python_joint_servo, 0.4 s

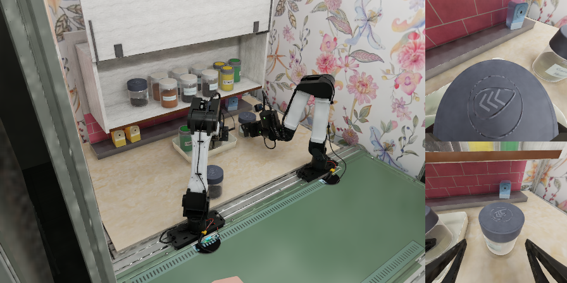R joints 32 94 16 59 40 14, 345 -214 89, 96 -15 -25, -17 -99 -2, 91. L joints -42 118 64 21 -5 -3, 412 -46 61, 68 -50 -53, -60 -80 -1, 85. Camera -668 694 866, 69 -47 -54, -56 -83 0
right.servo_j([0.563, 1.645, 0.281, 1.030, 0.696, 0.241])
right.gripper.move(0.091)
left.servo_j([-0.726, 2.065, 1.124, 0.369, -0.079, -0.044])
left.gripper.move(0.085)

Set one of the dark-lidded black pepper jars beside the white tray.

right.servo_j([0.728, 1.282, 0.210, 0.667, 0.701, 0.263])
right.gripper.move(0.092)
left.servo_j([-0.749, 1.817, 1.081, 0.204, -0.159, -0.105])
left.gripper.move(0.065)
